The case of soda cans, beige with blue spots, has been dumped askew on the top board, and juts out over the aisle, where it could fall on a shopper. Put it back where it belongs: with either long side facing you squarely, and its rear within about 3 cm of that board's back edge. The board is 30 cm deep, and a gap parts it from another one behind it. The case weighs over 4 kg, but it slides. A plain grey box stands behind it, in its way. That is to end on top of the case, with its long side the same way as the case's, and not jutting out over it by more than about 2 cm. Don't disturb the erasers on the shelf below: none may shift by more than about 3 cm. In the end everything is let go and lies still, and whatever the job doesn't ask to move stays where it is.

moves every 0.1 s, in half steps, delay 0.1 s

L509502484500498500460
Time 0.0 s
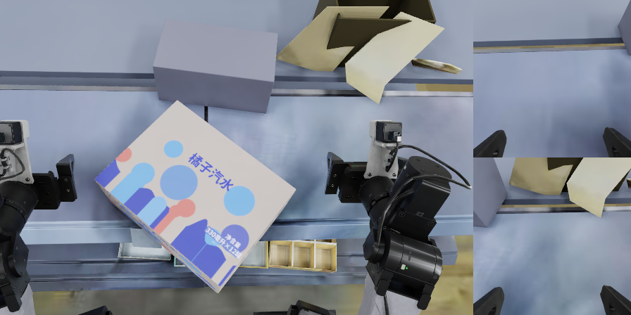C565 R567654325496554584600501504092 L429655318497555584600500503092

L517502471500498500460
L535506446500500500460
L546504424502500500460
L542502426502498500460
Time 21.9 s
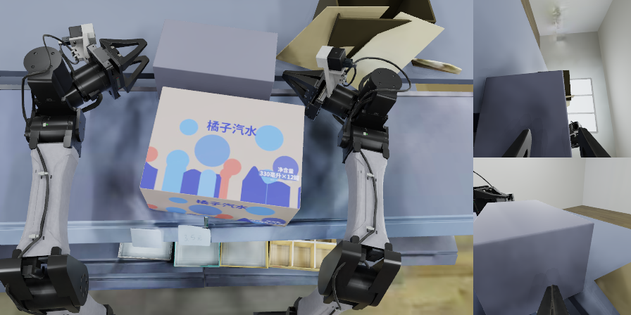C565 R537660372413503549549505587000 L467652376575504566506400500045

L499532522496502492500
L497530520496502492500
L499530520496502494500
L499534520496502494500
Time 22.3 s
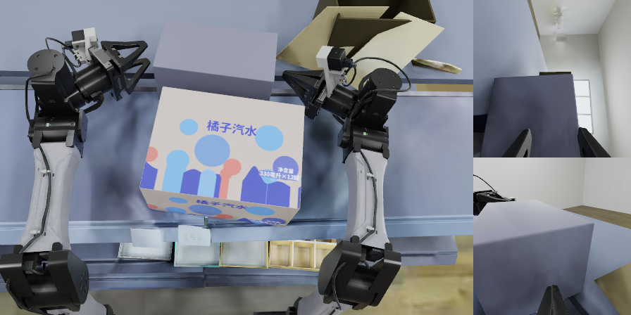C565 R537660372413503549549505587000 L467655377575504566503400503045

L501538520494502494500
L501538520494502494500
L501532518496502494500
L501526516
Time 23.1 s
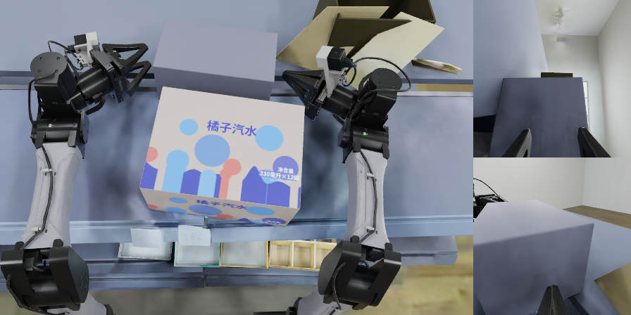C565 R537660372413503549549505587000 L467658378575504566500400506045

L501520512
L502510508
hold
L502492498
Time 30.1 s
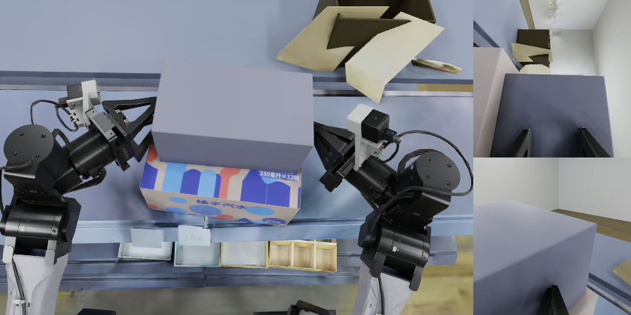C565 R538630327427502568568502573000 L480631331576502565499400504045

R500496470504500500500 L483490485
R505496470504504500500 L475490485506500502500
R503496472 L479490485
R505502476502504502500 L479490485
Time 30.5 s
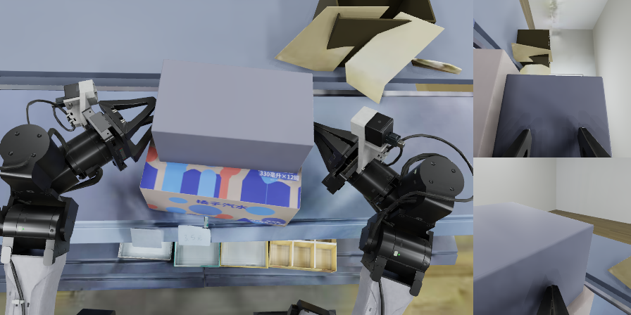C565 R540629325428501570570500572000 L479631331576502565499400504045

R505506480500504502500 L481490483
R507506480498504504500 L477490485506498502500
R507504478500506502500 L477490485506498502500
R509504478500506502500 L479490485506498502500
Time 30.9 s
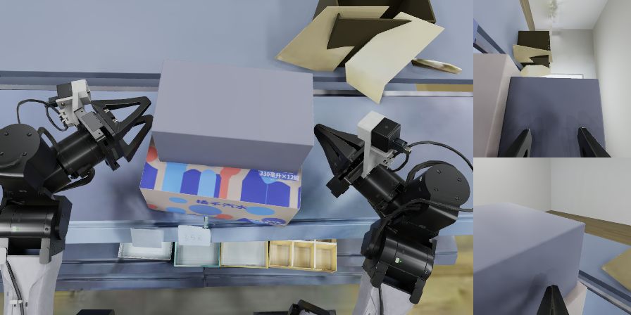C565 R542629324431501573573500569000 L476631331576502565499400504045

R505506478 L481490483506498502500
R499508482 L487490483506498502500
R493510484 L491490484506498502500
R491510484496496504500 L493490484506498502500
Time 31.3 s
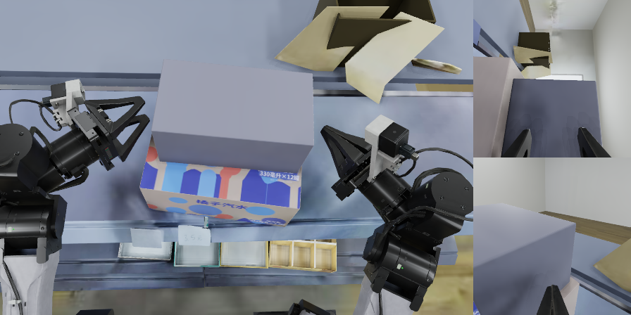C565 R545628324434500576576498566000 L474631331576502565499400504045

R491510484496496504500 L493490486506498502500
R489510483496496504500 L491490486506498502500
R491508486 L493492488
R492504492 L497494490
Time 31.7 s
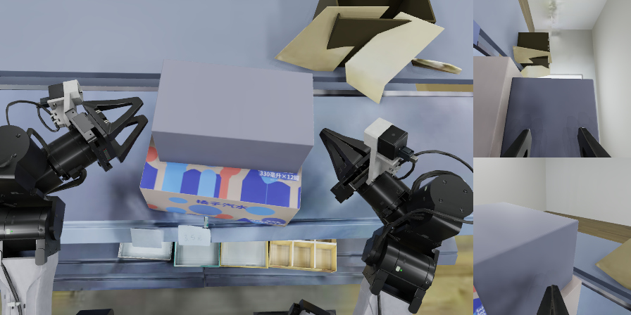C565 R544629322434500575575499566000 L473631330576501565499400503045

R496504498 L500500496
R500504502
R500504502 L500504504
hold
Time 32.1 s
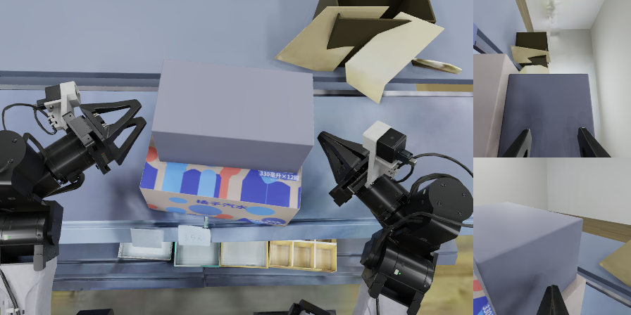C565 R544629321433500574574501567000 L473630328576500565500400501045

hold
hold
R504500496498516498500 L496502494500490504460
R507500488496534498500 L493502486503480510460
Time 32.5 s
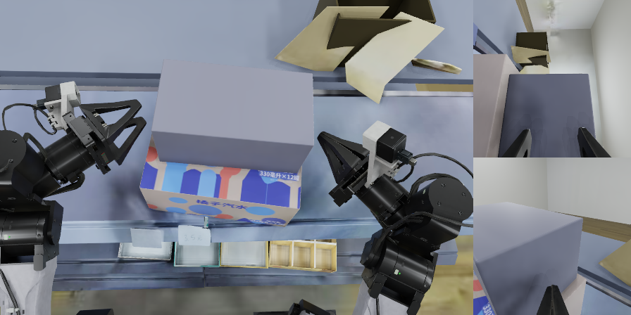C565 R544630321433501575575501567000 L473630328576500565500400501035

R513500481494548494500 L489504473505470516475
R517496473494556492500 L488504465505462522500
R529496471493562490500 L482508459504458530500
R538496470491566488500 L474512461502454534500
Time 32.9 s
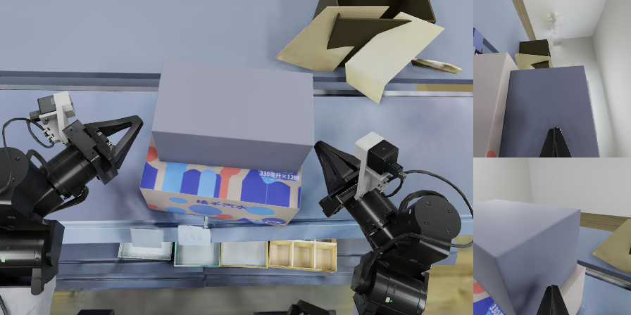C565 R543631317446505584584505553000 L473630324569503572508400496000

R542500466489560485500 L470512458504456542500
R546502460487556485500 L470512450506458548500
R538504458487544485500 L481514447507470552500
R522502455489528485500 L487518447509480555500
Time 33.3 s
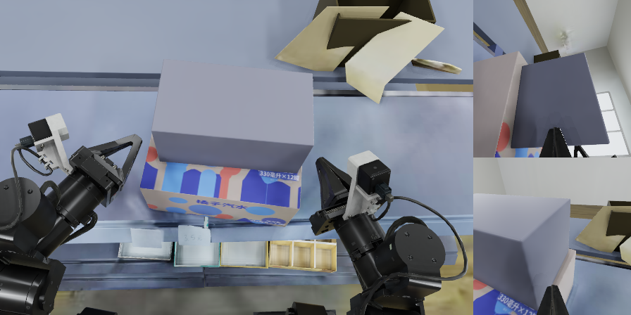C565 R543631310465513593594504535000 L474630316557511582527404494000

R508508460489514487500 L496524454509492555500
R496510460491502490500 L506526458509500557500
R480510457492490492500 L512526459511508555500
R472506455494484492500 L514524457513512553500
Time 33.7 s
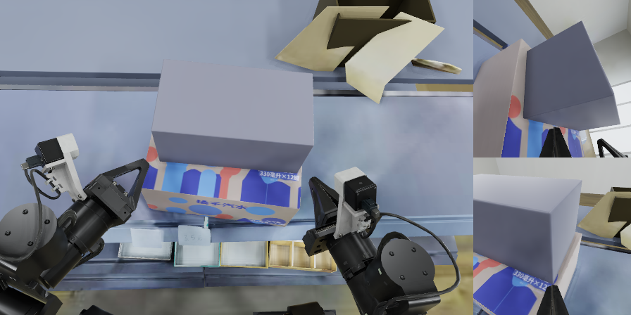C565 R539635303464523591593502536000 L477633307555520581550414487000

R467504448496476494500 L508528456515514553500
R465504444498472496500 L506528452517516551500
R470514452498476496500 L500532456519516551500
R468522458498476496500 L498538462522514549500
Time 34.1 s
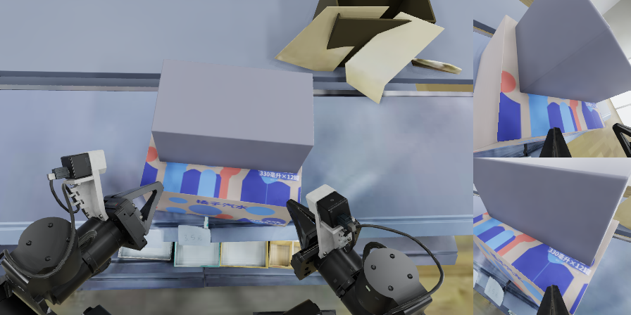C565 R531639295448531580584501554000 L483638300560529575567430473000

R483546481498488496500 L495564480523508551500
R496564502 L496588496523504553500
R503544512502508500500 L494572510518496541500
R501520514510508506500 L491548514521494529500
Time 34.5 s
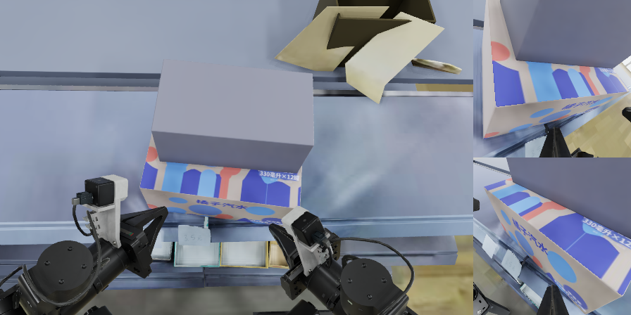C565 R526652289441540570577500564000 L483650294560536572578452460000

R499502516515508511500 L493530516523494521500
R499508516515508511500 L497532514521496517500
R499498516515508511500 L497522514519496513500
R499488518515508513500 L497510512520496509500
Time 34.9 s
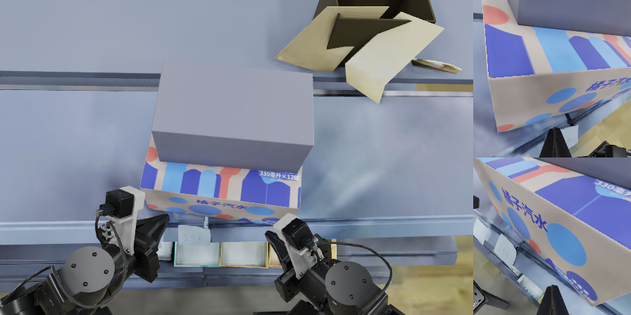C565 R526662289443543570577500563000 L483660295555541573583467456000

R497474516517506513500 L497494512516494503500
R497472516517506513500 L499492510514496501500
R499472516515506513500 L498490510514494499500
R499476514515506513500 L500498508512496501500
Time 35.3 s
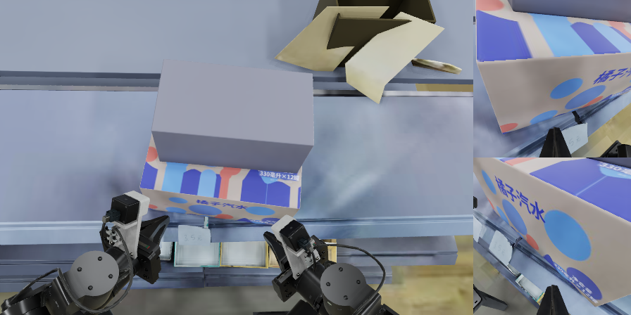C565 R526665290443543570578500563000 L483663295553540575585473454000

R499478514515504513500 L500500508512496501500
R497478512515504513500 L499500510510496501500
R497476512515504513500 L500500508510496501500
R494470510515502511500 L500492508510496499500
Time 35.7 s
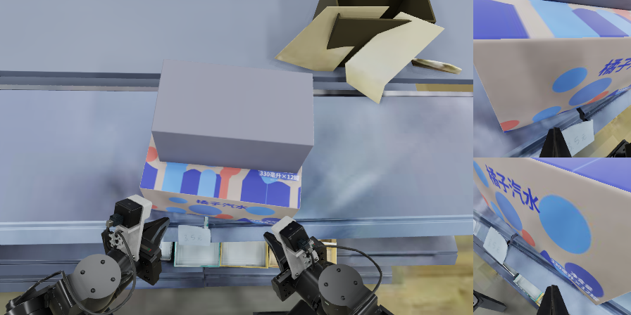C565 R527668290444542571579500562000 L483666295553540575585477453000

R496464510513502511500 L500488508508494496500
R497460512513504511500 L500484508508494494500
R499460514513504511500 L500484506506494494500
R497460512513504511500 L500484506506494494500
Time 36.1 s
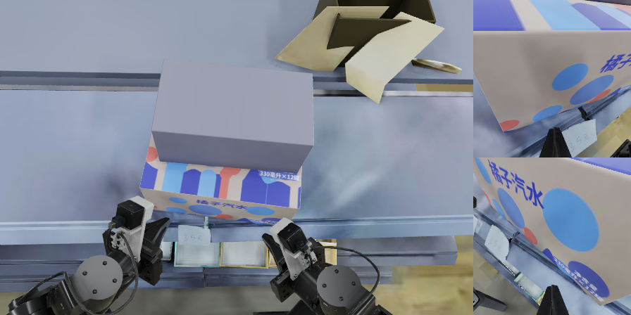C565 R526669290443542571578500563000 L483667295552539576585478452000

R497460512513504511500 L498486506506494494500
R496464510513502511500 L498488506504496494500
R498468508512502509500 L498492506502496496500
R500476506508502506500 L500494504
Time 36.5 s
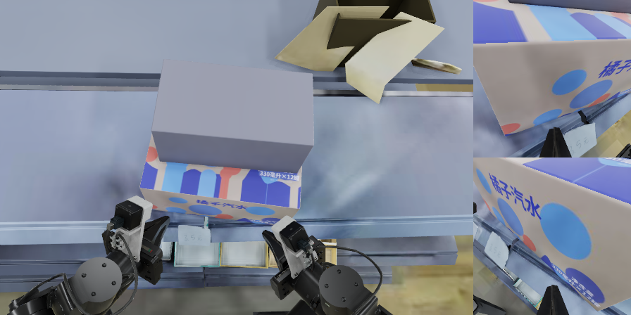C565 R526666291443538573579500562000 L483665296552537577585478453000

R502486502506502504500 L500498502
R504492500
R504496498
R502498498
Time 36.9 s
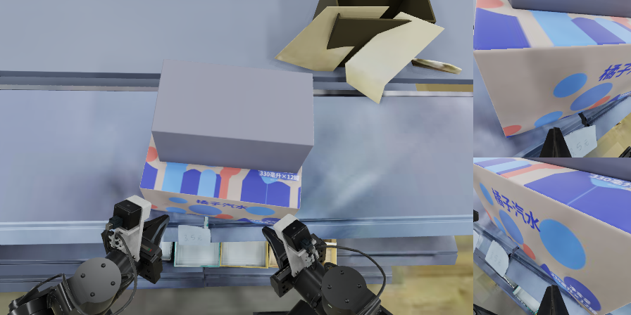C565 R526664292443535574579500561000 L483665296551536578586478453000

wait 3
R504502502500502498500 L510500502
R506502504500504498500 L516500505502500502500
R509502512498510498500 L529500511504498504500
R513504517498514498500 L541500516506498506500
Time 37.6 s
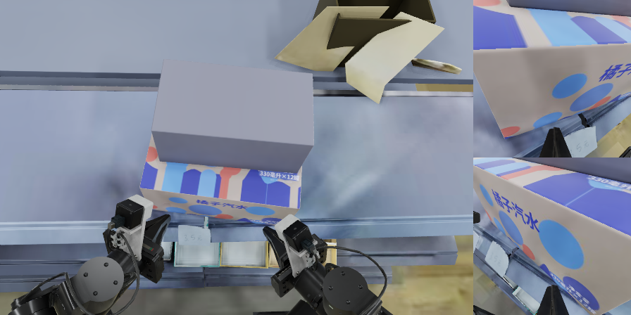C565 R526664292443535575580500560000 L484665296551536578586479453000

R517504523498518500500 L545498522508492508500
R517506529498520500500 L543496526507488510500
R514506533498520500500 L531492528509486510500
R510508533496518500500 L515482527512484509500
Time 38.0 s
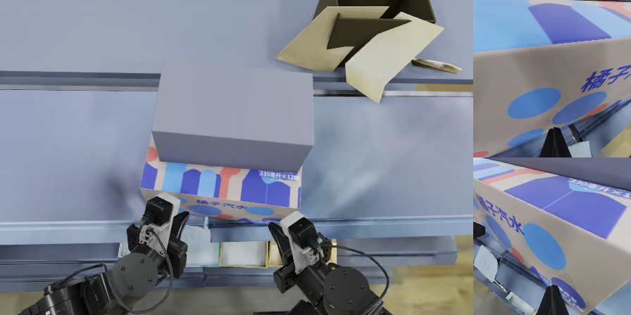C565 R529663294449533579584499554000 L492668299548539579588486454000

R504510532496516498500 L501474524514488509500
R498514534494514498500 L499472528515488511500
R496512534494514498500 L500470530517490511500
R498512540494516498500 L500470534517490511500
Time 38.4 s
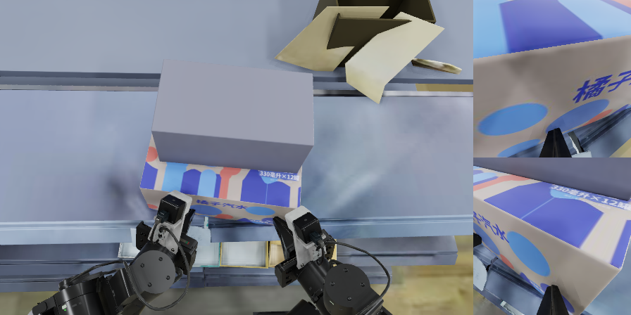C565 R530662296453533582587500550000 L493669300544541580589492455000

R498512544494520498500 L500470540518486509500
R499512550494522498500 L502470544516482507500
R501512556496526496500 L502470548514476503500
R501512558496528496500 L501470550514474501500
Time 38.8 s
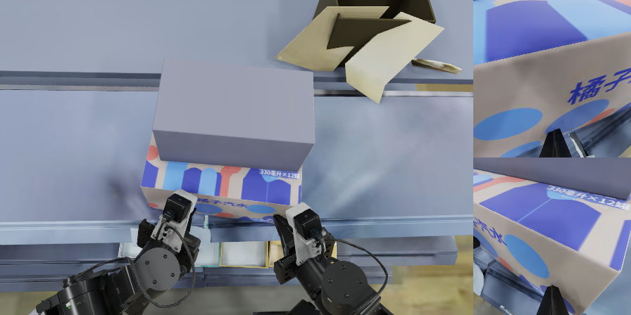C565 R530662297455533583588501547000 L494669302541541581590498456000

R503512560496530496500 L499470550514472499500
R503512560498532496500 L495470550512470497500
R505512562498534496500 L493470552512466495500
R505510564498536496500 L493470554512464493500
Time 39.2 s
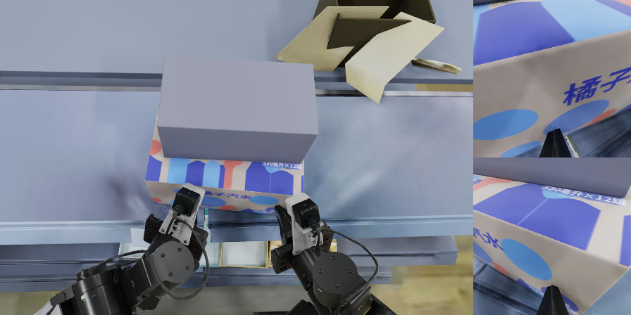C565 R531662302464534587592501538000 L495668305536542584592501460000

R505510566498538498500 L491472556512462493500
R503510564498538498500 L487472555512460493500
R505510564498538498500 L485472555512460493500
R505510562498534498500 L483472555512458493500
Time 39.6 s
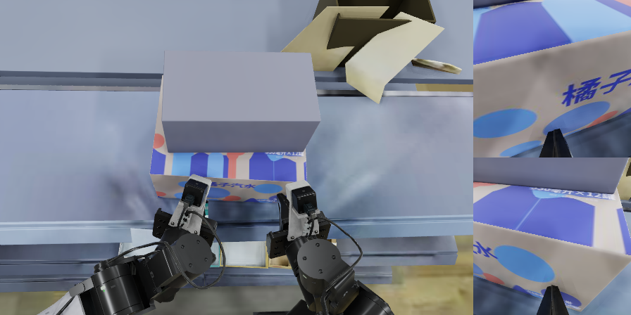C565 R533663308476535591597500525000 L497668309528542587595502469000

R503510560500528500500 L481472555512462493500
R499508558500520500500 L479472555512464493500
R497508556498512500500 L479476555510470495500
R495510556498506500500 L479478555512472497500
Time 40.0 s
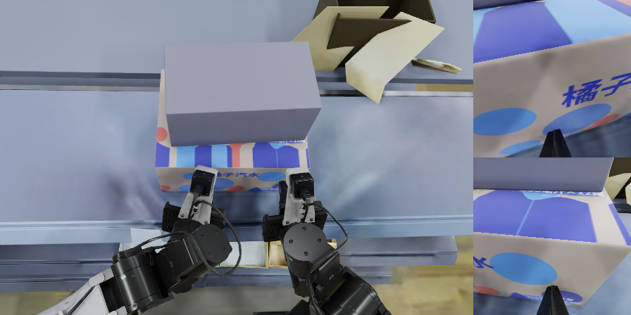C565 R534663314487535593599500514000 L499668313520542589597502477000

R495510552 L479478555512474497500
R493510552500498498500 L477478553512476497500
R491510550500496496500 L477478553510476499500
R490510550500494496500 L477478553510478499500
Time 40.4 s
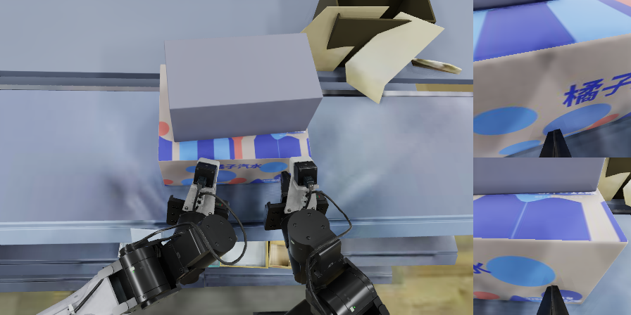C565 R535662318488535593599502512000 L500668316518541589598500480000

R490512546498494494500 L476478549510478499500
R488512541498494494500 L476478545512478499500
R489512527498498494500 L474478533512476501500
R489512517 L475478523512474501500
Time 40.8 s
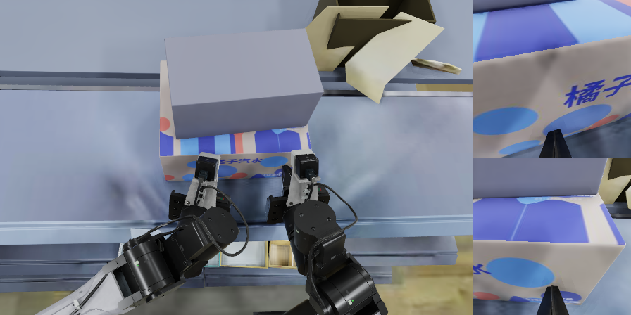C565 R536662321486534593599502514000 L500668319517541589598500482000

R492510502 L474474507512474501500
R497510486 L472474493512474501500
R502506470498498496500 L469470476510488501500
R504506458496492496500 L466466462508504500500
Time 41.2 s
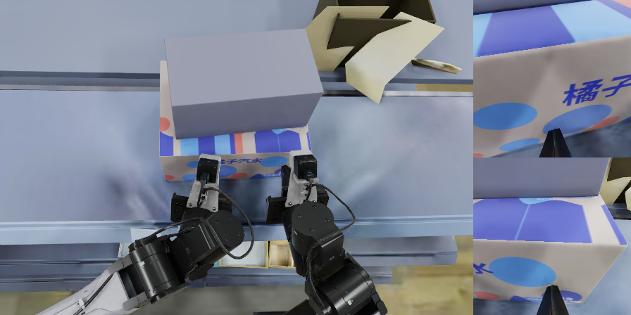C565 R535662320487534593599501514000 L500668318512540591599500486000

R515506449494488496540 L460466450506522500540
R521506445492486494540 L459466440504536502540
R512512461488488493540 L474486455502534508540
R508516466486486491540 L492496462499536512540
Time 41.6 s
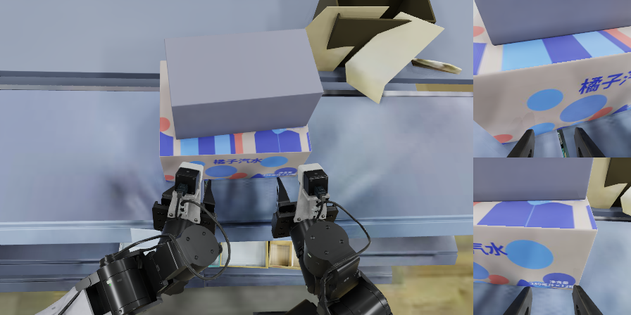C565 R537658313483529594598503517043 L494661312521534592598495480042

R506518468487486489540 L504510468497534516540
R504524468485486487525 L506514466495534516527
R504520468487486489509 L498506466497530512510
R501518472488486491500 L494506470498526510500
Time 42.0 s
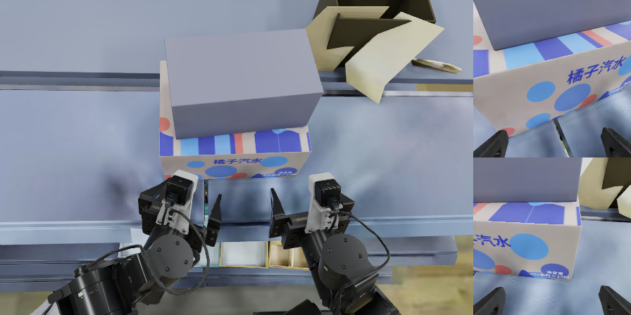C565 R540655309480530593598503520090 L494659308533534588594496466090

R503522476488488491500 L491510474497522512500
R499522476488488491500 L491514476495520514500
R499520476488488491500 L493516476495520514500
R499516476490490492500 L489516475495520514500
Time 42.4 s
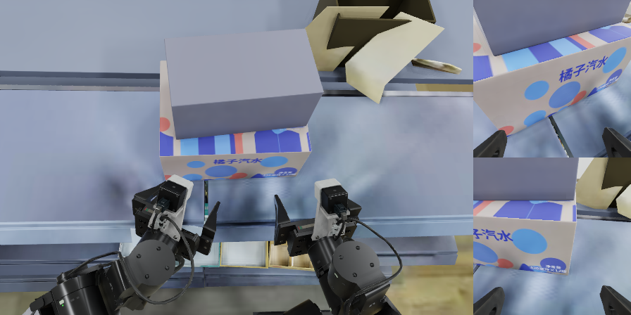C565 R541654306478530593597503523091 L494656305541533585591496458091

R499518482490492492500 L489516477495516514500
R497522486488492491500 L489516481495512512500
R495524490488492491500 L491518486495508512500
R494526492488492491500 L493518488497508512500
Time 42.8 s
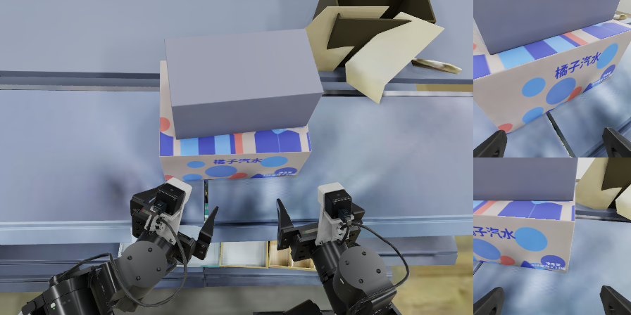C565 R542653304477530593597502524091 L494656303544533583589496454091

R494526494490494492500 L491516490497506512500
R494526496490494492500 L491516490497506512500
R496522496492496494500 L492516492498504510500
R496516498492496496500 L494512494498504508500
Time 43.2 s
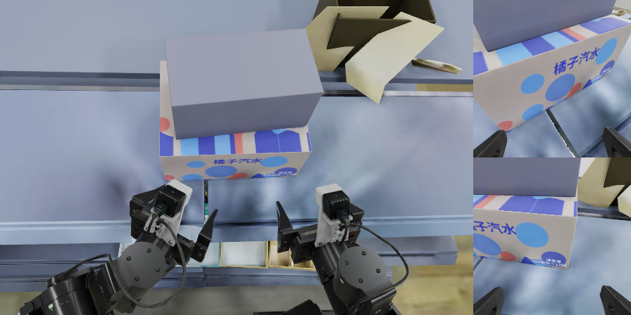C565 R542655304476532592597501525091 L493657302545535582588498453091

R496512500494496498500 L496508498
R498508502 L498506500
R498502504 L500502500
R498500504
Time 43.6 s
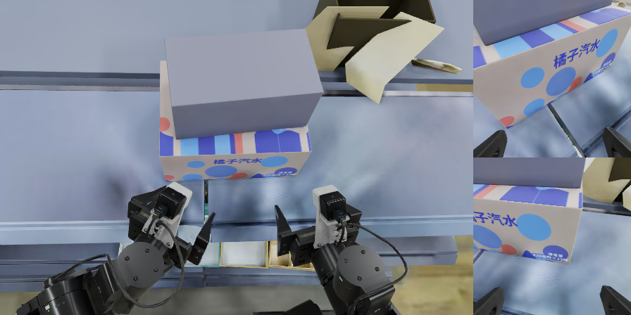C565 R541657303475535590596500527091 L492658302545537581587500451091

hold
hold
hold
hold
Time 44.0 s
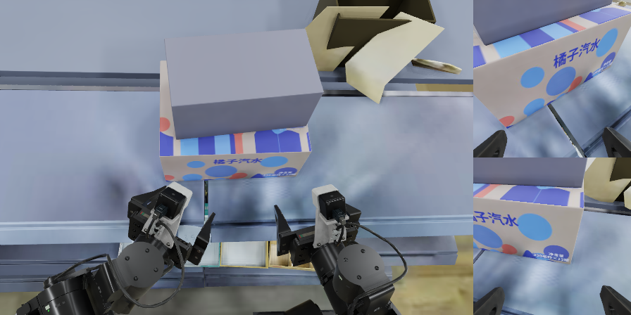C565 R541657303475535590596500527091 L492658302545537581587500451091

hold
hold
hold
hold
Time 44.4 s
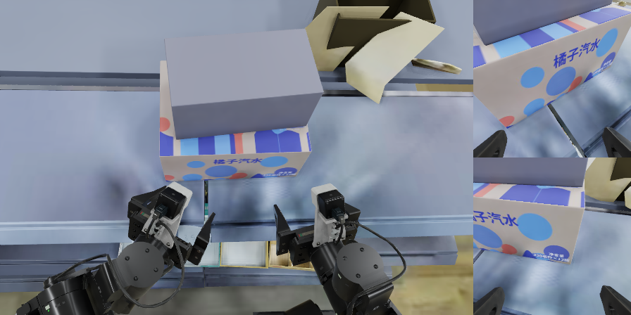C565 R541657303475536590596500527091 L492658302545537581587500451091

hold
hold
hold
hold
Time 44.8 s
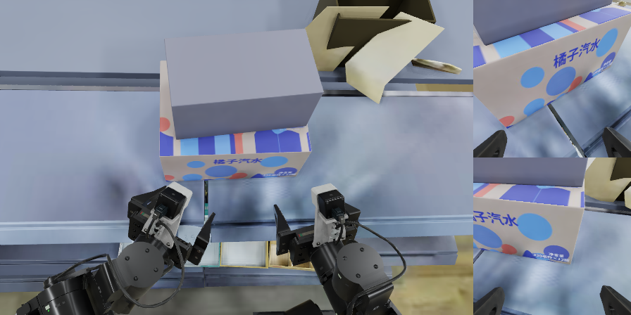C565 R541657303475536590596500527091 L492658302545537581587500451091

hold
hold
hold
hold
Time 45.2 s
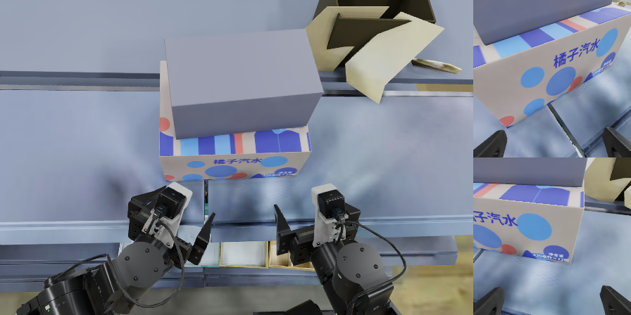C565 R541657303475536590596500527091 L492658302545537581587500451091

done
